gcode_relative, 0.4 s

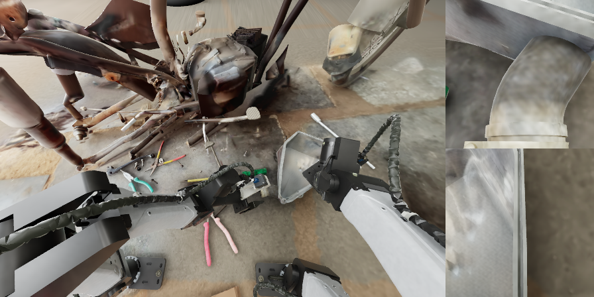R 265 -345 79, 35 -41 -84, -83 -55 -8, 5. L 228 -144 42, 23 -82 -53, -96 -27 1, 64. Camera 86 -44 560, 52 4 -86, 4 -100 -2

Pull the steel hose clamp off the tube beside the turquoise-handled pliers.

T1 G91 G1 X0.0 Y0.0 Z0.0 A0.1 B-0.1 C0.0 S0.0
T2 G91 G1 X0.2 Y-0.3 Z0.2 A0.0 B0.0 C0.0 S58.8
